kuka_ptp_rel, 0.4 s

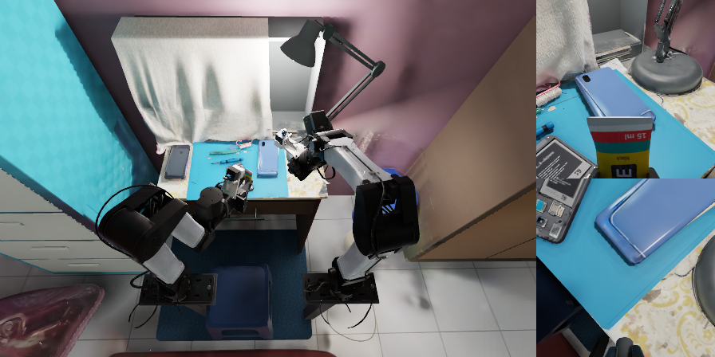R joints 12 91 65 -44 -18 -32, 334 -102 118, 26 37 -89, 75 -66 -6, 10. L joints -31 92 9 69 1 0, 302 43 96, 82 -52 -24, -54 -84 0, 27. Camera -151 -13 856, 52 -1 -85, -1 -100 1

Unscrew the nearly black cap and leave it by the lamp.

R: PTP_REL {A1 2.08, A2 16.64, A3 18.95, A4 -13.88, A5 9.69, A6 4.73}
R: GRIP(0.0)
L: GRIP(0.0)
